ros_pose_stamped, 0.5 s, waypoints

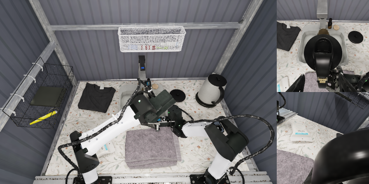R 275 35 141, 5 99 -16, 92 2 39, 19. L 290 23 311, 76 4 -65, 4 -100 -2, 58. Camera -124 64 888, 64 -1 -77, -2 -100 -1
right_pose: {position: {x: 0.2751, y: 0.0351, z: 0.1411}, orientation: {x: -0.435, y: -0.627, z: -0.549, w: 0.341}}
right_gripper: {position: 0.0186}
left_pose: {position: {x: 0.2901, y: 0.0232, z: 0.3111}, orientation: {x: -0.909, y: -0.014, z: -0.416, w: 0.015}}
left_gripper: {position: 0.0584}

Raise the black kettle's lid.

right_pose: {position: {x: 0.2750, y: 0.0352, z: 0.1411}, orientation: {x: -0.435, y: -0.627, z: -0.549, w: 0.341}}
right_gripper: {position: 0.0000}
left_pose: {position: {x: 0.3332, y: 0.0211, z: 0.2591}, orientation: {x: -0.953, y: -0.002, z: -0.302, w: 0.004}}
left_gripper: {position: 0.0580}
